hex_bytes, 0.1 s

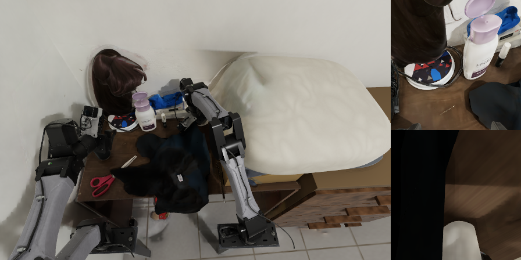R 36 810 593, 20 96 20, -64 -3 77, 34. L -303 620 404, 19 53 83, 97 1 -22, 56. Camera 849, 1 83 55, 100 -1 0

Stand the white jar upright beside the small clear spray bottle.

804803800800800800BD880080080080080080062F
